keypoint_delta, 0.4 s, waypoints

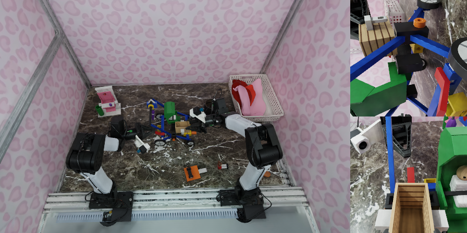R 65 834 505, -94 34 0, 1 4 100, 37. L -119 872 493, 93 21 31, -20 98 -7, 0. Camera 986, 0 83 55, 100 0 0

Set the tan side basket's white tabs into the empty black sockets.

R483497504495484529492480455 L501501500499498500499498499
